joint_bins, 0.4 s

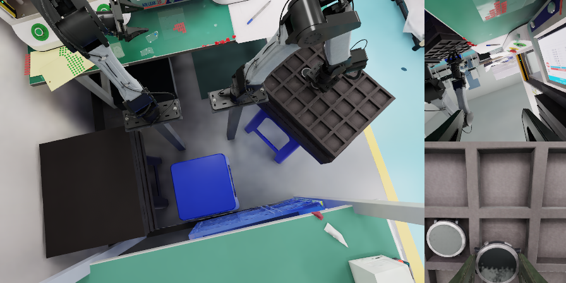R joints -92 113 49 -14 -8 -31, 14 -494 -74, 14 -20 -97, -86 -50 -2, 46. L joints 22 105 66 -89 66 -29, 271 105 151, 12 -94 -32, 94 1 33, 66. Camera -314 -27 799, 21 -1 -98, -21 -98 -4

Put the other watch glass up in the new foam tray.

128 128 127 133 129 129 98 128 128 128 128 128 128 181
